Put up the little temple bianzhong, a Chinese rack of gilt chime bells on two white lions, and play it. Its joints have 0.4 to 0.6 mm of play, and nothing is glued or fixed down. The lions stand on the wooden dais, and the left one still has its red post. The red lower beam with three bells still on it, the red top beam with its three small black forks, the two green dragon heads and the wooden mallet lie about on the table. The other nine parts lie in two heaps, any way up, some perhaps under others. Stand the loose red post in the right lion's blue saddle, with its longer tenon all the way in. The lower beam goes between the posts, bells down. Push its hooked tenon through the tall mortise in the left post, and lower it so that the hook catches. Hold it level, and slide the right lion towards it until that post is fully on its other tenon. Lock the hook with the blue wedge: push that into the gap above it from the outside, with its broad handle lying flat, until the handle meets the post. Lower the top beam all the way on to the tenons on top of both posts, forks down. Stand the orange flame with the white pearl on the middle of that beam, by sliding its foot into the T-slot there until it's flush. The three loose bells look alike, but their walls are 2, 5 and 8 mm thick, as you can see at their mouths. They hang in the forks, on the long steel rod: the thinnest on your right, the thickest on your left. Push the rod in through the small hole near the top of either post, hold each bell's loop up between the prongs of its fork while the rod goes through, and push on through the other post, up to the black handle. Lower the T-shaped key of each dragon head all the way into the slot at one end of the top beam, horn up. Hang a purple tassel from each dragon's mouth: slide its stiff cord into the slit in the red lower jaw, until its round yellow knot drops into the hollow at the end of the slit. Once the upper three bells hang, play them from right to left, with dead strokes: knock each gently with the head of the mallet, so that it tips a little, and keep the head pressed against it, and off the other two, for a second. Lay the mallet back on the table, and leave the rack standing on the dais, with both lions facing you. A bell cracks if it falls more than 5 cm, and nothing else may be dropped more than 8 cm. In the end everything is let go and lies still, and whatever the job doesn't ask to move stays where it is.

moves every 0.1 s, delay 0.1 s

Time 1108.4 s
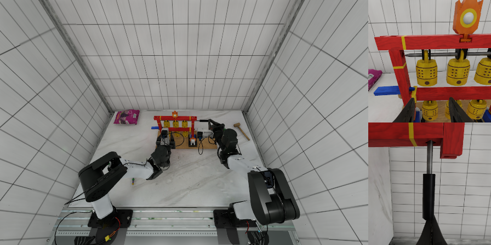C551 R534642372469500595499400500000 L473655361504499600600501496047

R495501502
R495501503
R495501503
R495501503
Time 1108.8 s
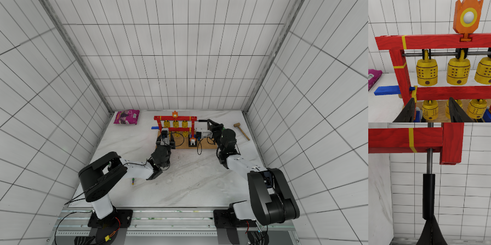C551 R532642372469500595499400500000 L473655361504499600600501496047

R496501504
R496501504
R496501504
R496501503
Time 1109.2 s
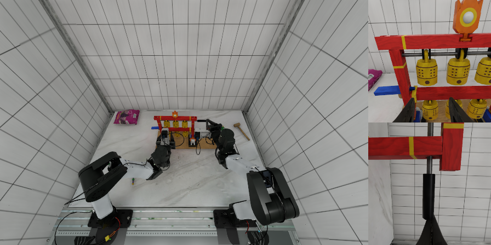C551 R530642372469500595499400500000 L473655361504499600600501496047

R497501503
R497501503
R497501503
R497501504
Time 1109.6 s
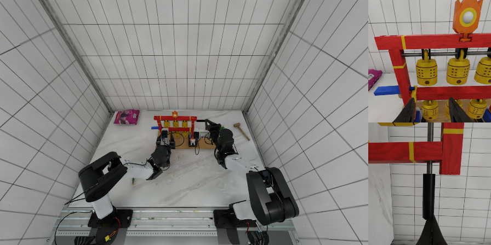C551 R529642372469500595499400500000 L473655361504499600600501496047

R497501504
R497501504
R497501503
R498501503
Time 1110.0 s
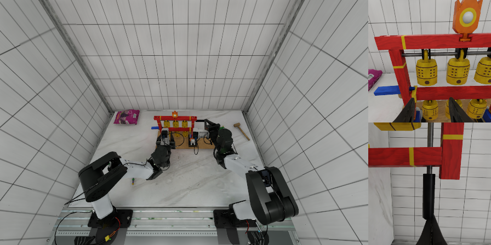C551 R528642372469500595499400500000 L473655361504499600600501496047

R500501503
R500501503
R500501503
R501501503
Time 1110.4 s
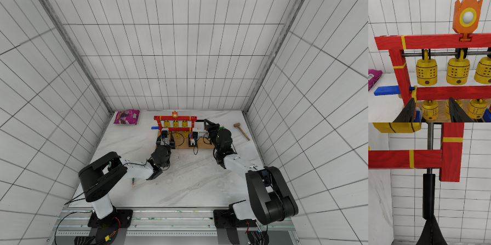C551 R528642373469500595499400500000 L473655361504499600600501496047

R501501502
hold
hold
hold
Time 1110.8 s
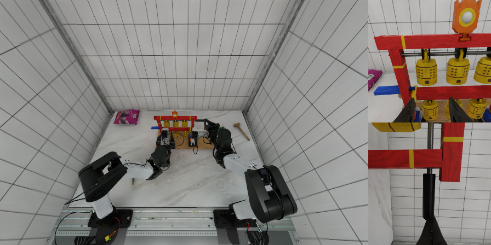C551 R528642373469500595499400499000 L473655361504499600600501496047

R500501500
R499501500
R497501500
R497501500
R496501500
R495501500
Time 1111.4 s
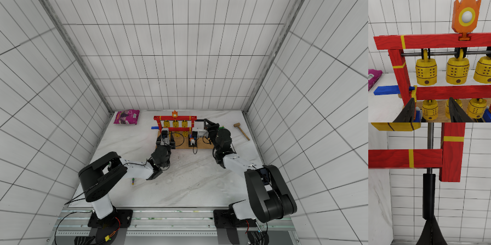C551 R528642373470499595499400499000 L473655361504499600600501496047

R494501500
R493501500
R494501499
R494501499
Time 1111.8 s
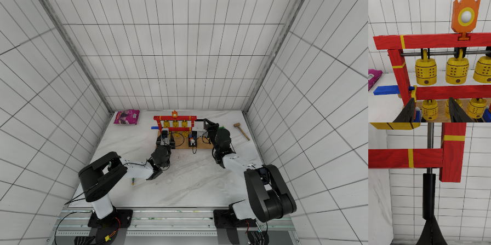C551 R528641374471499596499400499000 L473655361504499600600501496047

R494501499
R494501499
R494501499
R494501498
R497501499
